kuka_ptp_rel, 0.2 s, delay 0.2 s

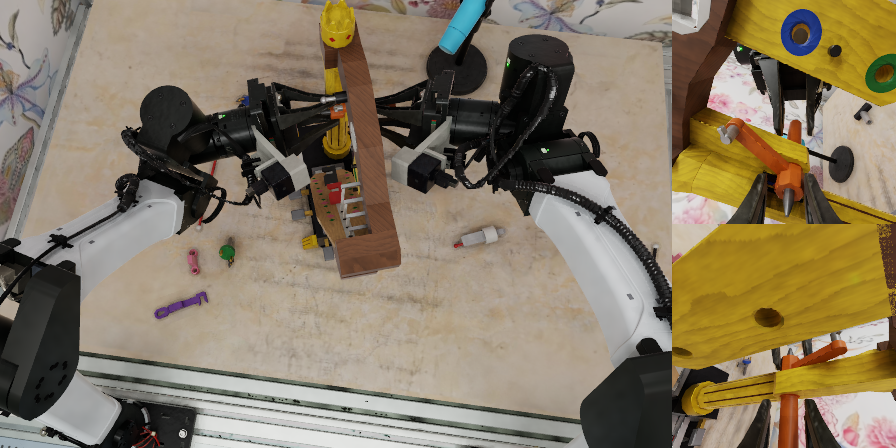R joints 17 115 91 -4 -66 -91, 439 -10 241, 8 98 -19, 44 14 89, 24. L joints -13 111 62 55 56 62, 439 51 238, 34 -94 6, -34 -18 -92, 26. Camera 159 1 764, 25 4 -97, 13 -99 -1

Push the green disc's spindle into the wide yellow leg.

R: PTP_REL {A1 -0.64, A2 -0.38, A3 0.04, A4 -1.59, A5 -0.97, A6 -1.15}
R: GRIP(22.7)
L: PTP_REL {A1 0.92, A2 -0.11, A3 -0.88, A4 1.70, A5 0.92, A6 -0.71}
L: GRIP(26.2)
